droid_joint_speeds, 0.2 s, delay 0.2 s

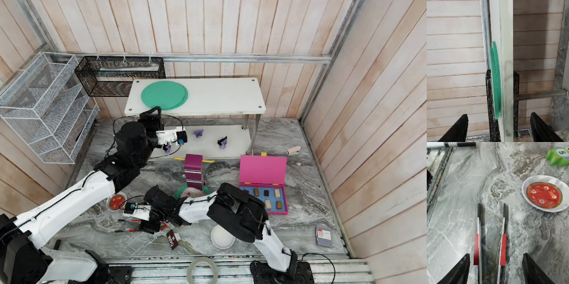R joints 64 124 72 12 -19 -16, 185 207 37, 2 78 -62, 100 -2 1, 59. L joints -34 80 65 7 -23 88, 413 106 357, 98 -18 -12, -11 4 -99, 69. Camera -118 -57 882, 63 -2 -78, -2 -100 1

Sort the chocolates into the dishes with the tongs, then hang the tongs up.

[0.00, -0.01, -0.01, 0.00, 0.00, 0.00, 0.36, 0.00, 0.00, 0.00, 0.00, 0.00, 0.00, 0.25]
